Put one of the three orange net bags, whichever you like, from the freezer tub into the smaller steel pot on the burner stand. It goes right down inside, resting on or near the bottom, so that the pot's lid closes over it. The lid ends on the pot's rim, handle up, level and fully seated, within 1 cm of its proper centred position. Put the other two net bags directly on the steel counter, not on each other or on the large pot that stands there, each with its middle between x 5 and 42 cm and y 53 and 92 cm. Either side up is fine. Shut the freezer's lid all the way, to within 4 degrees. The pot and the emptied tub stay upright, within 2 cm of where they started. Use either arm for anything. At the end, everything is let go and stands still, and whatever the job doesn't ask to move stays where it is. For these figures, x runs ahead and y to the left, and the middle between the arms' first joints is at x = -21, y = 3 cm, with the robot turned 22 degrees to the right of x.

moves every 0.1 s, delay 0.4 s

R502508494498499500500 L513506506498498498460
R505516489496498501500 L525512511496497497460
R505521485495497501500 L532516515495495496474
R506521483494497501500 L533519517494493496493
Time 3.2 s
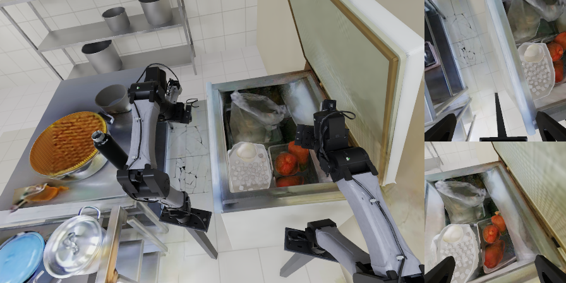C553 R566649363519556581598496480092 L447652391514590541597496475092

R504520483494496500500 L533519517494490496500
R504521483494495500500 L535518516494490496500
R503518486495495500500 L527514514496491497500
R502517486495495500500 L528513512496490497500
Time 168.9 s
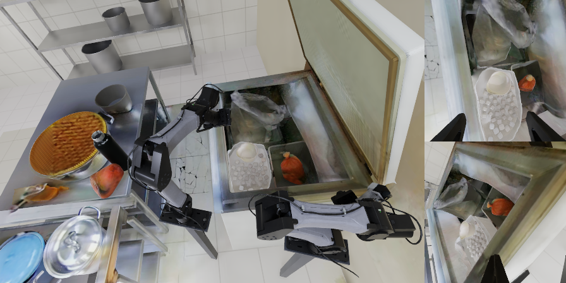C553 R585694327508559580560562449000 L491683410534581548594470485070

L533519506496498498500
L534519507496498497500
L541522507496499497500
L534522505496499498500
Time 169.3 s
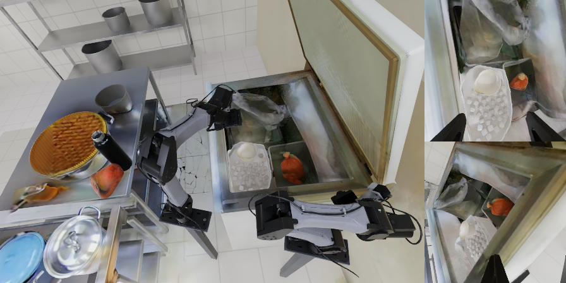C553 R585694327508559580560562449000 L502687410536582545593466486070

L533524505496499498500
L534525507496499498500
L540528508496499498500
L533526506497499499500
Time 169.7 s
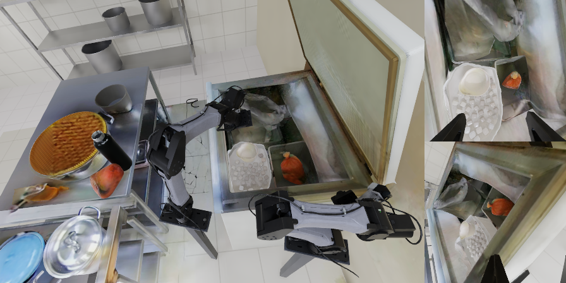C553 R585694327508559580560562449000 L513691410539582542592463487070

L531529505497500500500
L531530506497500500500
L537534508497500499500
L530532505
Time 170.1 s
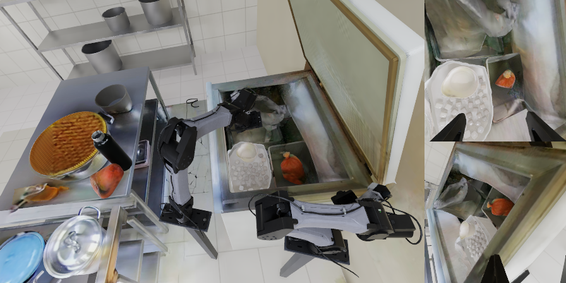C553 R585694327508559580560562449000 L524696410541583539591461488070

L528535504498500500500
L529536506498501500500
L535539508
L528537506
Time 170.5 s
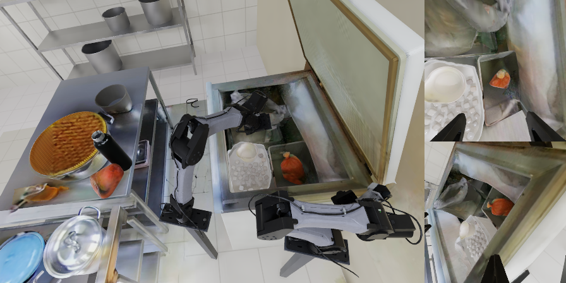C553 R585694327508559580560562449000 L533701411542583537590459488070

L526539504499501501500
L526540506499501501500
L531544509500502501500
L524541506
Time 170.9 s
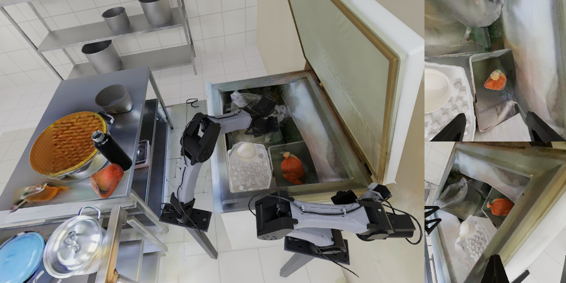C553 R585694327508559580560562449000 L542709412544583535590458487070

L523544503499501503500
L524545504499501502500
L528548507499502502500
L519545503499501503500
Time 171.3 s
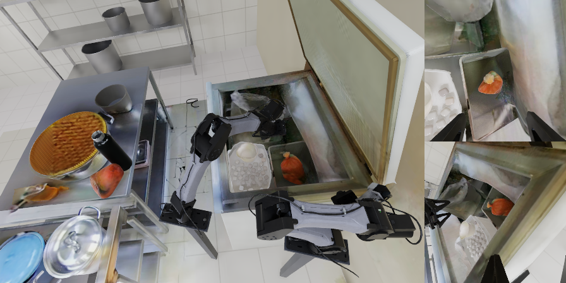C553 R585694327508559580560562449000 L552718413545583534589457484070

L515550502498501503500
L514552502499501503500
L517555505
L514563504
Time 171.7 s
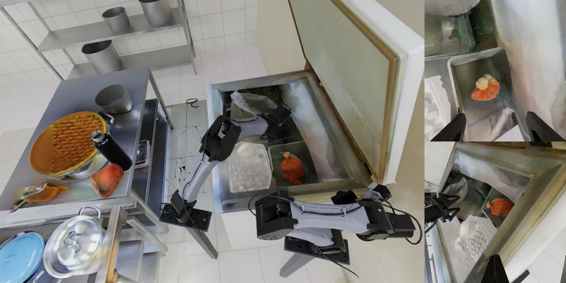C553 R585694327508559580560562449000 L560726415546582533589457482070

L509564502498500503500
L506559503498500503500
L502546502
L502540502
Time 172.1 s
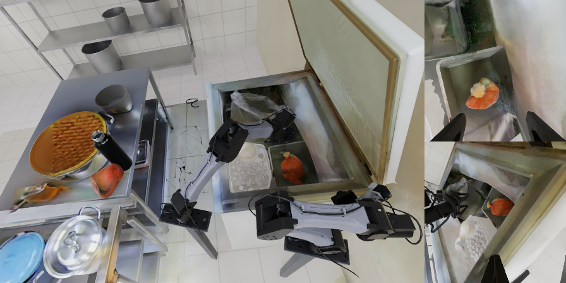C553 R585694327508559580560562449000 L566737416547582532588457481070

L501537501
L501538501
L497541499
L496541498498500503500
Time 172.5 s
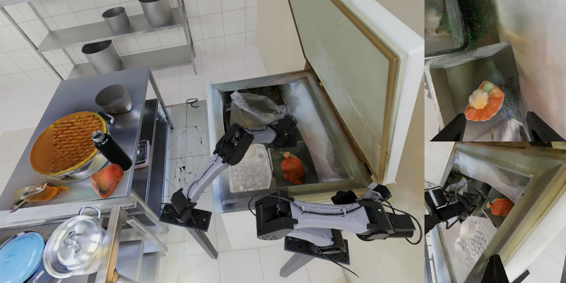C553 R585694327508559580560562449000 L568747417546583531589458482070

L496538498499500503500
L497535498
L496534498
L497534498
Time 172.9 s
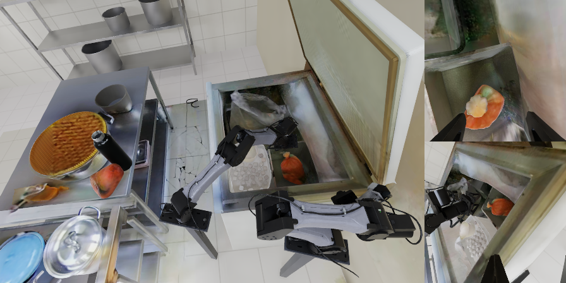C553 R585694327508559580560562449000 L569751418546583532589457481070

L496533498499500503500
L495531497498500503500
L494529496498500503500
L493527496498500503500
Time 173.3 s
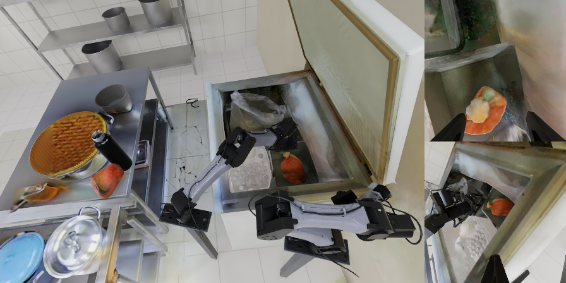C553 R585694327508559580560562449000 L570754419547582532588457481070

L493528496498500503500
L493528496498500503500
L493528496498500503500
L493528496498500503500
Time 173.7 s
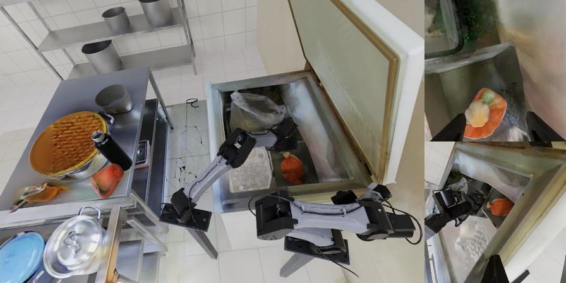C553 R585694327508559580560562449000 L571755419547582532588457481070

L493528496498500503500
L493525496498500503500
L495516497
L498504500
L501497502
L501496502
L501496501
